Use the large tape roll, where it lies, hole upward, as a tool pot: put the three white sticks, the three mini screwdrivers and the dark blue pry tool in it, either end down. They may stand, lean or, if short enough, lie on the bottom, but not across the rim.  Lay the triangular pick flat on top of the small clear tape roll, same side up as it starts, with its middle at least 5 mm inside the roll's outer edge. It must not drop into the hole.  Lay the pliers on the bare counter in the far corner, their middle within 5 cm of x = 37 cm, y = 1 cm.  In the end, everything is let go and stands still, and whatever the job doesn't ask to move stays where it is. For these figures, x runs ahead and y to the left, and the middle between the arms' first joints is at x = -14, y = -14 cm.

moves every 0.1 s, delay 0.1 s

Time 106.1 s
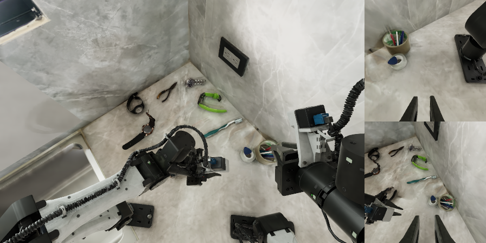C566 R543601276487570570598500519020 L519652268583554491490499401016

L495494495
L494494495
L495495496
L497498497
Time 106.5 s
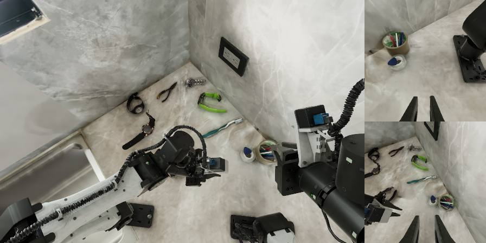C566 R543601276487570570598500519020 L518650268584553491489500401016

L498501498
L499502499
hold
hold
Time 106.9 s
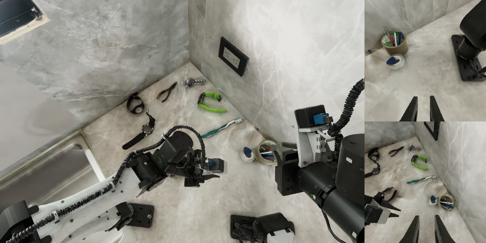C566 R543601276487570570598500519020 L517650267584554490488499401016

hold
hold
hold
hold
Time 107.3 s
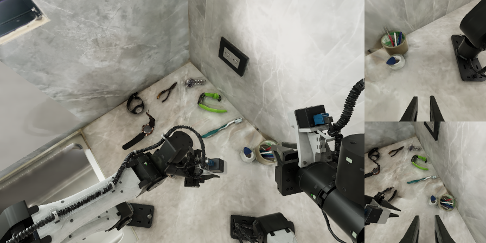C566 R543601276487570570598500519020 L517650267584554490488499401016

hold
hold
hold
hold
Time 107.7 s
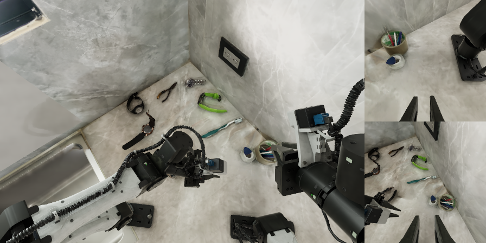C566 R543601276487570570598500519020 L517650267583554490488499401016

hold
hold
hold
hold
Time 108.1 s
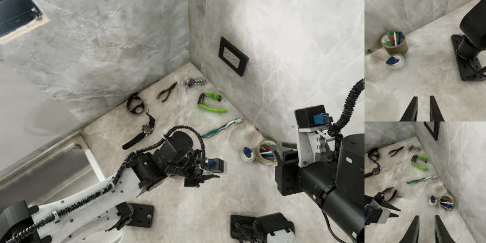C566 R543601276487570570598500519020 L517650267583554490488499401016

done
